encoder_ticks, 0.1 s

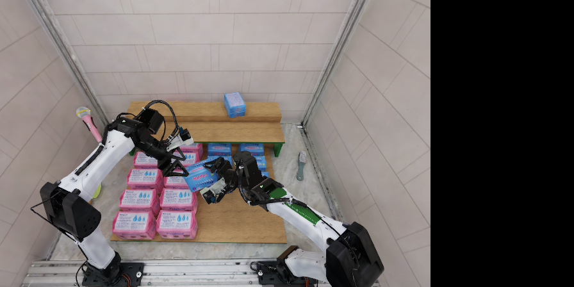R joints 34 73 48 -4 -22 -96, 292 -39 207, 48 75 -45, -32 -33 -89, 77. L joints -22 102 103 -76 44 40, 297 54 253, -10 -70 -70, 92 21 -33, 92. Camera -105 -59 860, 64 0 -77, -1 -100 -1
2435,2878,2589,2008,1799,955,77,1795,3207,3224,1183,2543,2506,92

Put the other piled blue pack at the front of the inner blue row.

2441,2861,2582,2015,1781,953,36,1792,3208,3227,1188,2565,2500,92
